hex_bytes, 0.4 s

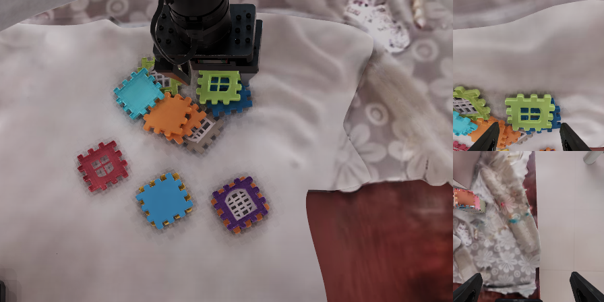R 406 402 436, -7 89 45, 99 2 12, 95. L -70 673 347, 3 99 -10, 100 -4 -8, 66. Camera 711, -8 93 35, 100 9 0

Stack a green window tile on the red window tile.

8008008008008008000008027FC8498008008004DC
